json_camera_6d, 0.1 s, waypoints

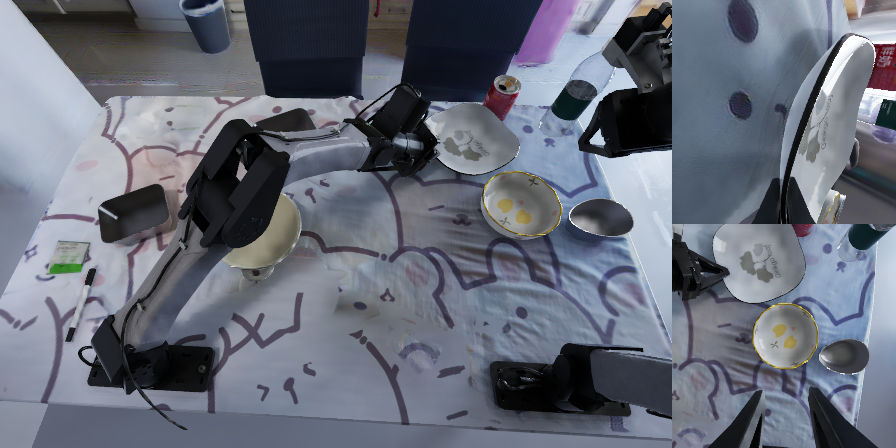R 350 -111 444, 2 5 100, 99 -12 -1, 34. L 213 -153 730, 72 -4 69, 54 -60 -59, 5. Camera 617, -3 -46 -89
{"right": {"position": [0.350, -0.111, 0.444], "rotation": [-0.123, -0.991, 0.054, 0.992, -0.124, -0.012], "gripper": 0.034}, "left": {"position": [0.213, -0.153, 0.730], "rotation": [-0.441, -0.796, 0.415, 0.538, -0.604, -0.588], "gripper": 0.005}}

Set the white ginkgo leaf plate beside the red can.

{"right": {"position": [0.351, -0.111, 0.445], "rotation": [-0.125, -0.991, 0.053, 0.992, -0.126, -0.004], "gripper": 0.034}, "left": {"position": [0.213, -0.152, 0.731], "rotation": [-0.439, -0.796, 0.417, 0.540, -0.604, -0.586], "gripper": 0.034}}
